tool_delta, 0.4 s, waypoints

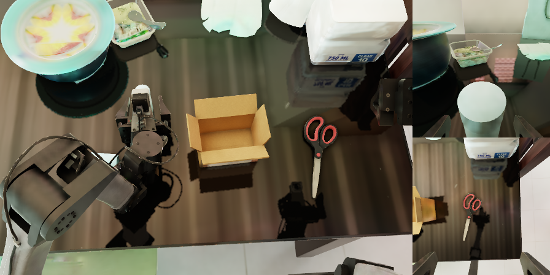R 339 556 296, -1 89 45, 100 0 2, 91. L -113 808 423, -8 16 98, 100 2 8, 68. Camera 858, 3 92 39, 100 -4 0

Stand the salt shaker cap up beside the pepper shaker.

R500500500500500500501 L513489459506492499501
